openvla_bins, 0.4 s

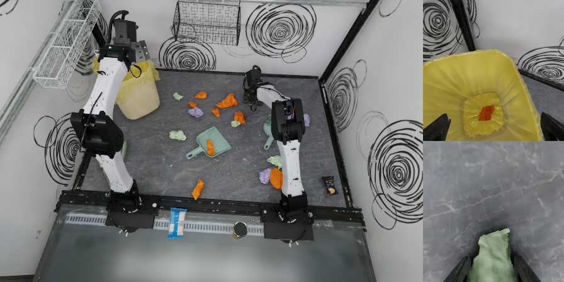R 211 -212 1179, 9 -2 100, 98 18 -9, 44. L -320 -339 890, -30 -36 88, 93 -32 18, 92. Camera 945, 1 -48 -88

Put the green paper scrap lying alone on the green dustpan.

126 114 96 128 128 128 0 231 134 128 125 167 191 254
